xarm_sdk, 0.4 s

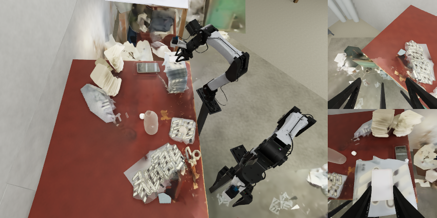R 165 -425 260, 64 -19 -74, -31 -95 -3, 46. L 279 333 278, 65 24 -72, 34 -94 -1, 94. Camera 535 353 1079, -18 -49 -85, -94 35 0
right.set_servo_cartesian([164.9, -425.3, 260.3, -178.0, -42.0, -19.5])
right.set_gripper_position(414)
left.set_servo_cartesian([278.5, 333.3, 277.7, -179.5, -43.8, 19.7])
left.set_gripper_position(845)

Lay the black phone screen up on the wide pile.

right.set_servo_cartesian([165.4, -427.0, 266.8, -180.3, -43.2, -18.1])
right.set_gripper_position(596)
left.set_servo_cartesian([278.6, 333.3, 277.8, -179.5, -43.8, 19.8])
left.set_gripper_position(848)
